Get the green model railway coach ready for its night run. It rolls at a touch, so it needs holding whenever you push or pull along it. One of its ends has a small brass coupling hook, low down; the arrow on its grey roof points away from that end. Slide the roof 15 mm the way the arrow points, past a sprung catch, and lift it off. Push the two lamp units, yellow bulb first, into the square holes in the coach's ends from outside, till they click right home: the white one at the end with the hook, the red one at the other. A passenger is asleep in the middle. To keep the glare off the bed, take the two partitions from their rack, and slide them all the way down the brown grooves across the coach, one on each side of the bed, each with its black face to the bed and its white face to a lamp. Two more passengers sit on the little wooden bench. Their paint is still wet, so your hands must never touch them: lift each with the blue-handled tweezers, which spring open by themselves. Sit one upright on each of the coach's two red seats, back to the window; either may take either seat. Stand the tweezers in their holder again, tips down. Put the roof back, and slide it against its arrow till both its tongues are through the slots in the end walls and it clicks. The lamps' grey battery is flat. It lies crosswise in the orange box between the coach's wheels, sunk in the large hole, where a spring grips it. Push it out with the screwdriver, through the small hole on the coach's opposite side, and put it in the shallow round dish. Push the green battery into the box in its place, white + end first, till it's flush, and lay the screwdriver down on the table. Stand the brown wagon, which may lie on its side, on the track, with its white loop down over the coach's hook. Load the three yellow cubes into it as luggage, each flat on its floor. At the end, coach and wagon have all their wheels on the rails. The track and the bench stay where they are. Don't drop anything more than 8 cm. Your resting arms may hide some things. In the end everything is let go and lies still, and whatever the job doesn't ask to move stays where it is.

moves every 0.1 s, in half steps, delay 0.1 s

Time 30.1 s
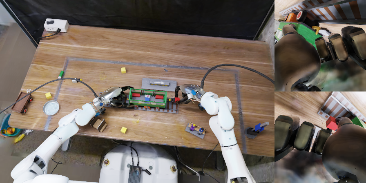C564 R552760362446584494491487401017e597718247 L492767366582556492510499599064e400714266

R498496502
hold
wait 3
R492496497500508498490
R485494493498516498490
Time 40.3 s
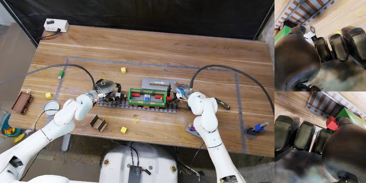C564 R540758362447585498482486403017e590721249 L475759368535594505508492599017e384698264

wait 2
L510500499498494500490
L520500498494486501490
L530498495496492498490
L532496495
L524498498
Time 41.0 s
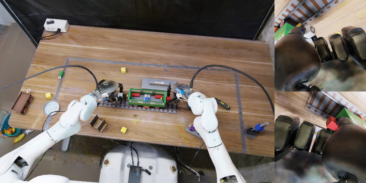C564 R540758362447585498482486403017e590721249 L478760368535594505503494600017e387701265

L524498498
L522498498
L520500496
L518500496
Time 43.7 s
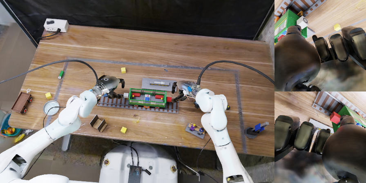C564 R546749361447585497483486403037e595719250 L479749368535594504503494600037e385699266

R504498502 L496500500
R504496504 L496500502
R506498503 L496498502
R504498502 L496500502
hold
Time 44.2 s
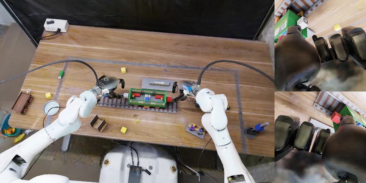C564 R546748361447585497483486402037e595718250 L479749368535594505503494600037e385698266

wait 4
R496478500 L479494510
R494456499502498500500 L458490520
R471458494506490496500 L425480537
R451474488507484493500e519482516 L405476544
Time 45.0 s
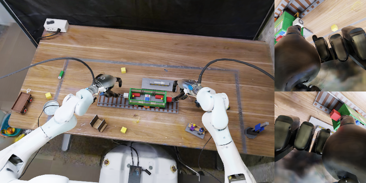C564 R545743361448585498484488402037e596717252 L472748371535593503504495600037e382694266

R411496473509472489500e515486515 L394474551
R391510465513464485500 L396474549
R370516457515458483500 L419480539
R364516455515458483500 L438486529e498498496
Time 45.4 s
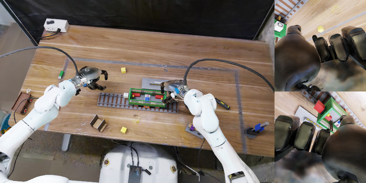C564 R526743355457590495504497400037e596716255 L453743379535594504503494600037e378687265

R358514456515458485500 L471492515e504512496
R358512458515458485500e470504545 L491496507
R376510462513464487500e472500543
R399506468513468489500
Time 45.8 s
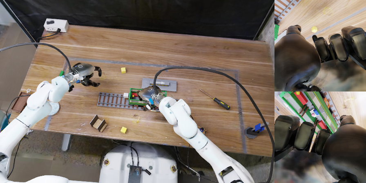C564 R501746348469595495530505405037e591717261 L450742381535594505503494600037e378687264

R414506475511472491500
R418508475509474491500 Le506516496
R399508470511470489500 Le508518495
R381510464513464487500
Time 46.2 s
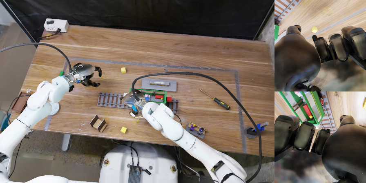C564 R485748343477597498547509412037e583718268 L450742381535594505503494600037e379688264

R366512457515460485494
R362512458517458483494
R360510458517458483500
R360508460517458485500
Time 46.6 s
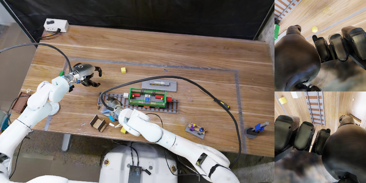C564 R460752335488599503570510430034e569717276 L450742381535594505503494600037e379689264

R383506466513464487500
R405504470511470489500
R443512485507482493490
R469524491506490496490 Le506512496
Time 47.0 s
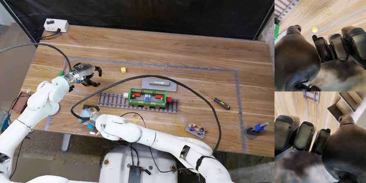C564 R441753330494599509583510446027e557715282 L450742381535594505503494600037e379690264

R490520497 Le506512496
R496510496
R496500498
hold
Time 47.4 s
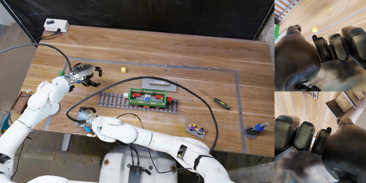C564 R441756330495599510584509447023e555714283 L450742381535594505503494600037e380691264

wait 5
R503514508
R508530517
R512540521
R516538521
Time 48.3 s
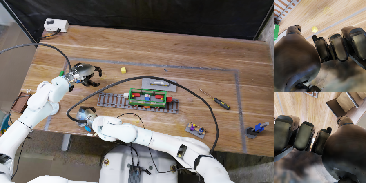C564 R441760332494599510585510448023e556714283 L450742381535594505503494600037e380691264

R511532515
R509526511500500500500
R506516505
R508514505
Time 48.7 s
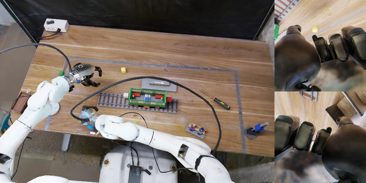C564 R442764335494599510585510448023e557715283 L450742381535594505503494600037e380691264

R506516505
R507518507
R507518507
R506518505
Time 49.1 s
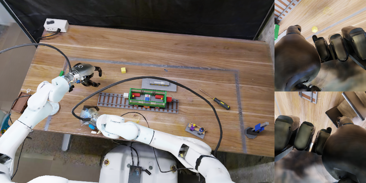C564 R442766336494599510585511448023e557715283 L450742381535594505503494600037e380691264

R506514503
R506508501
R504504500
R504504500500500500478
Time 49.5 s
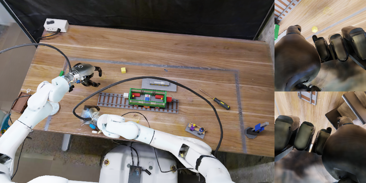C564 R443767337494599510585510448023e557715283 L450742381535594505503494600037e380691264

R502504500500500500478
R502504498
hold
hold
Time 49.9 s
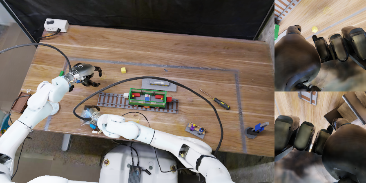C564 R443767337494599511585511448002e558715283 L450742381535594505503494600037e380691264

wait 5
R502474500 L500500500504510506500
R502446500 L500500500509520509500
R499398506 L498498502515532515500
R495366512 L496496504520538518500
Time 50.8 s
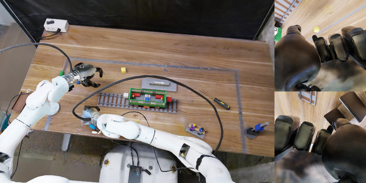C564 R444761335496600508585508447002e558713285 L451743380529595506517489598037e379689265

R497360516504498506500 L497496506515532515500
R504370518504496506500 L497496506511522511500
R533404529506492503500 L499494506506510505500
R554428540508488501500 L500494504
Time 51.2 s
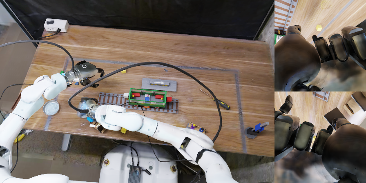C564 R446739336494599509587510451002e561708290 L450743381523597509534483592037e380688269

R591462556510484499500 L500496502e504510500
R612478567512478501500 Le506512499
R633490575512476499500
R637490577512478497500
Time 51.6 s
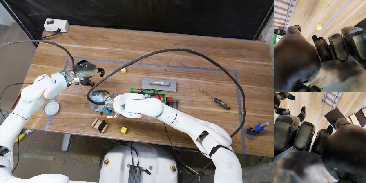C564 R464735344491599512594512467002e577701292 L450742381523597510534483592037e380688269

R637488577512478497500
R635488575512478499500
R635490575512478499500
R631490571510478497500
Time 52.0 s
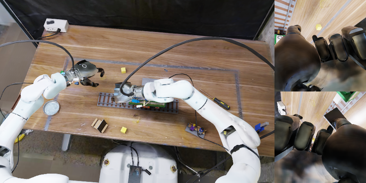C564 R489735355489598517598514486002e594691292 L450742381523597510534483592037e380688269

R603492557508484497500
R576492548508490499500
R540508527504494502500
R519524514
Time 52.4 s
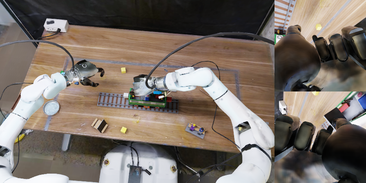C564 R505737364488597520599513495002e600685291 L450742381523597510534483592037e380689269

R503516506
R498506500
R496494502
R496492504
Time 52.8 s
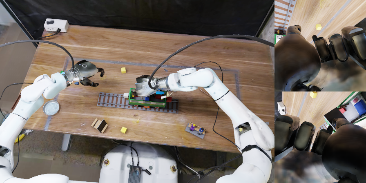C564 R505740364488597519599513495002e601685290 L450742381523597510534483592037e380689269

R496492504
R496492504
R498494504
R498496504
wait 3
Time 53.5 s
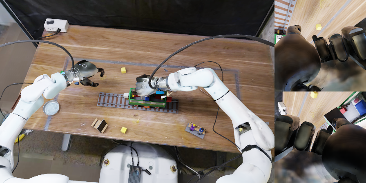C564 R505739364488597520599513495002e601686290 L450742381523597510534483592037e380689269

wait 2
R500500498500502500500
R500500496500506502500
R501500494500508504500
R505506494498508504500
R506506496
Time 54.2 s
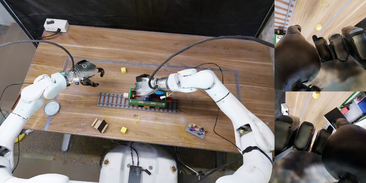C564 R505738364486597521598516492002e602686289 L450742381523597510534483592037e380689269

R504506496
R502508496
R501514494
R503518494
